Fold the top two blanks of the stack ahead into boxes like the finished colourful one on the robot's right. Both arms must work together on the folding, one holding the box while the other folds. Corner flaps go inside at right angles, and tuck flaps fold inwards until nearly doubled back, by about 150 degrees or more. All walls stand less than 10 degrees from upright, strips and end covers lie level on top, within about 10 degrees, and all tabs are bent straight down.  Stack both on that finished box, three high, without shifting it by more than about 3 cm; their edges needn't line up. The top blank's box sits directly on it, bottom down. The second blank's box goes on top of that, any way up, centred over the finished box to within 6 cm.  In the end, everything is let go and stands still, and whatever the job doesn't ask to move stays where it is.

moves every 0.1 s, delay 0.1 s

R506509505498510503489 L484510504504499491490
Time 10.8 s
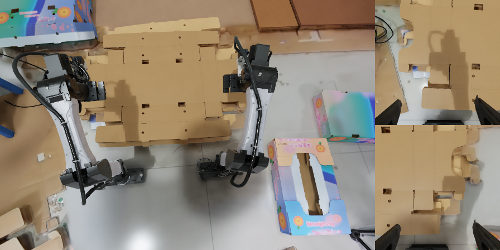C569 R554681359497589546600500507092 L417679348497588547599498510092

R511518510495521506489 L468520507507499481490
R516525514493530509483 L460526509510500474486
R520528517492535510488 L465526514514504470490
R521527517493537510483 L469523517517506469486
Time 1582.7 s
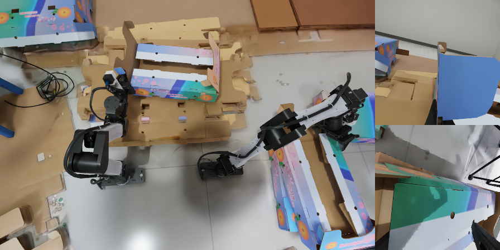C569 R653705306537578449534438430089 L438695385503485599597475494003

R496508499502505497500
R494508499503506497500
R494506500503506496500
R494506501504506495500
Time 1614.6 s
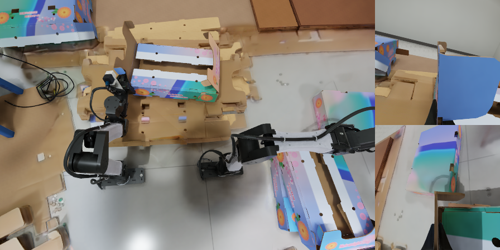C569 R659691312566562543513546412003 L438695385503485599597475493003

R503511489520499504498
R503512490520499504498
R504513491521498504498
R504514492521498505498
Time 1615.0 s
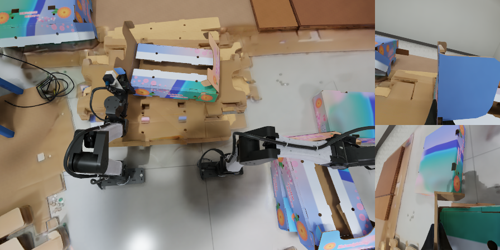C569 R659693307565554554511563423003 L438695385503485599597475493003

R504512495517498504498
R503510498513498504498
R503508499511498503498
R505507498510499502498
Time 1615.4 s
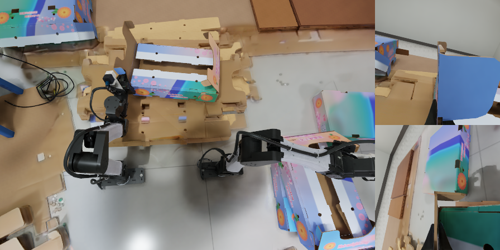C569 R659696305563547562510574434003 L438695385503485599597475493003

R505507498510499502498
R505506497510499502498
R505505498507499502498
R505503499505499501498
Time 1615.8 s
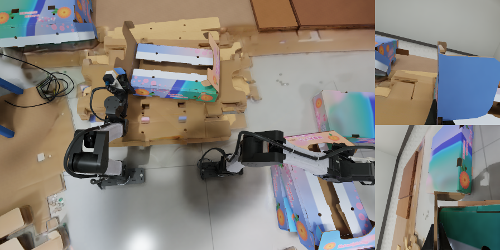C569 R659698304562543566509580440003 L438695385503485599597475493003

R505502499503499501498
R505502500503499501498
R505502500503499501514
R505501499503499501505
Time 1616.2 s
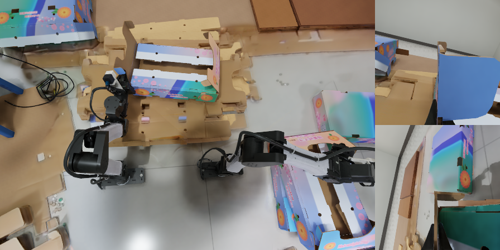C569 R659698304562542566508581441004 L438695385503485599597475493003

R505500499
R504496499
R504493499499500497500
R504493499499500497500
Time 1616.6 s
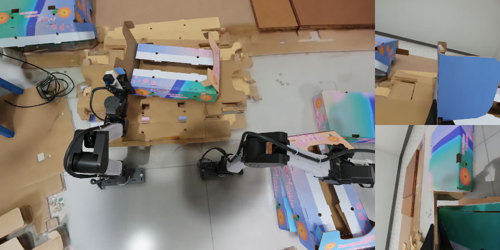C569 R659700304560542568506583444005 L438695385503485599597475493003

R504493499499500497500
R503493499499500497505
R502495499499500498505
R501497499
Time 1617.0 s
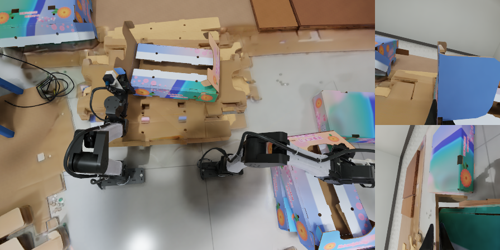C569 R660699304561541568507582444007 L438695385503485599597475493003

hold
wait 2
R500500500499500499510
R500500500499500499510
R500500500500500499505
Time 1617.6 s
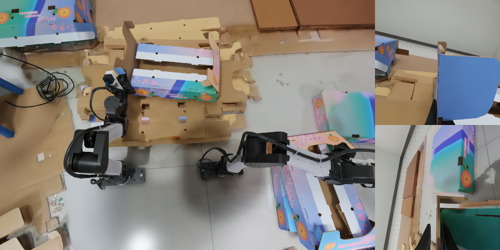C569 R660698304561541568508582444015 L438695385503485599597475493003

hold
hold
R499502500
R499501500500501501510
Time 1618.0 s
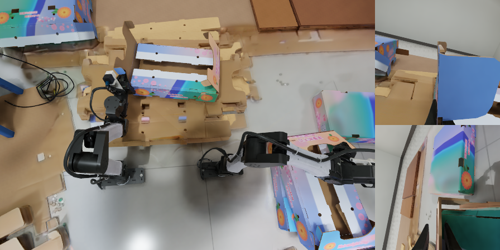C569 R660698304561540568509582443017 L438695385503485599597475493003

R499501500500501501510
R499501500500501501505
R499502500
hold
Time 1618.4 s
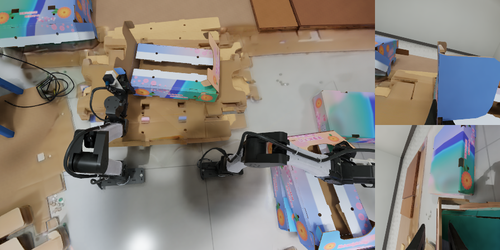C569 R660698304561540568509582443027 L438695385503485599597475493003

hold
R492497494
R486493487
R482489483
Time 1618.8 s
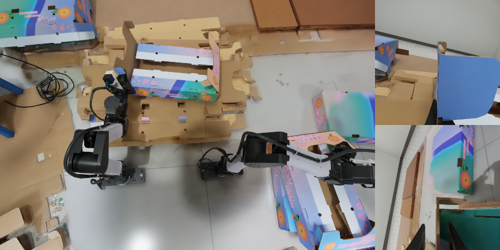C569 R660699302562541567506582443027 L438695385503485599597475493003

R482485486500498497500
R484484491500496496500
R489486497500496496500
R491486498499496495500
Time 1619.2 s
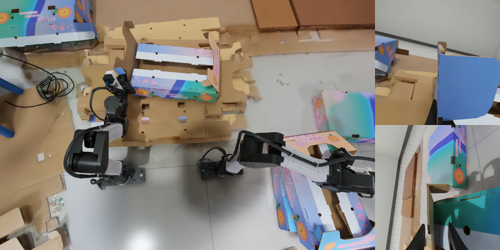C569 R655698297562543566502583444027 L438695385503485599597475493003

R492484498499496495500
R491483497499497495500
R493481497499497495500
R493480497499497494500
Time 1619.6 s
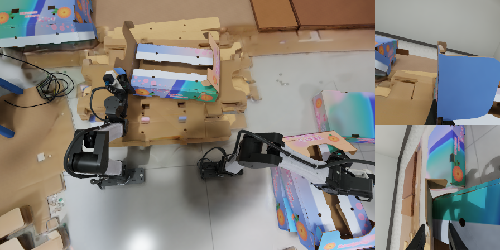C569 R653698295561544566502583444027 L438695385503485599597475493003

R494480496499497494500
R495480497500497494500
R497481500500497494500
R498483502500497494500
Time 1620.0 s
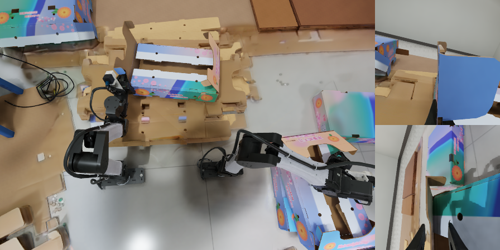C569 R651697293561543566503583444027 L438695385503485599597475493003

R498484503500497495500
R498484502499497495500
R498484502499498495500
R499486502499498495500
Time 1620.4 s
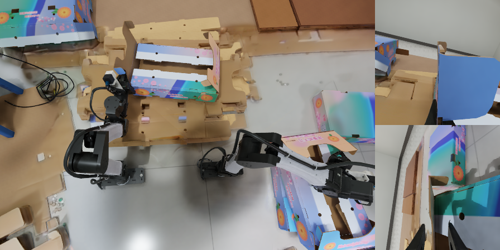C569 R651695293561542567505583444027 L438695385503485599597475493003

R499491501
R500497500
hold
hold
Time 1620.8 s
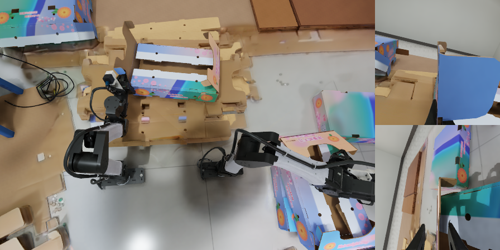C569 R651692294562540568509582443027 L438695385503485599597475493003

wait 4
R501494498497499500494
R501486497494498499494
R500479494485498497485
R498482491479498499488
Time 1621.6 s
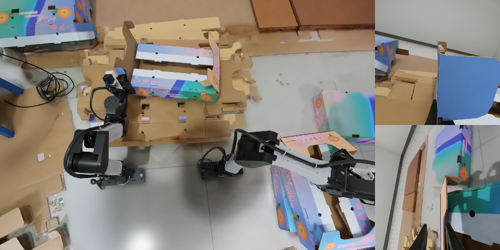C569 R649687294560542568509581442019 L438695385503485599597475494003

R497501498474499503492
R497519507471499505500
R493529521470498507500
R488523528469497505500
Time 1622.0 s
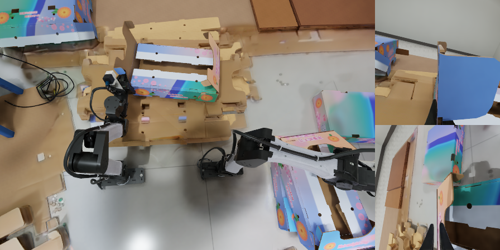C569 R646685296556558558509566426005 L438695385503485599597475494003

R483511529468496501500
R480505528468497498500
R482503521468498495495
R484502516469499493495
